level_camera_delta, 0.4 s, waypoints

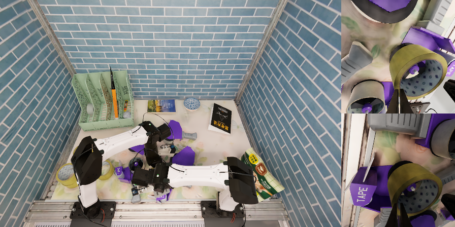R -49 773 217, -10 97 24, -34 -26 90, 5. L -72 776 303, 7 96 -26, 34 -27 -90, 3. Camera 880, 1 77 64, 100 -1 0

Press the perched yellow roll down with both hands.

R510520498499501495499 L498517498499500502499
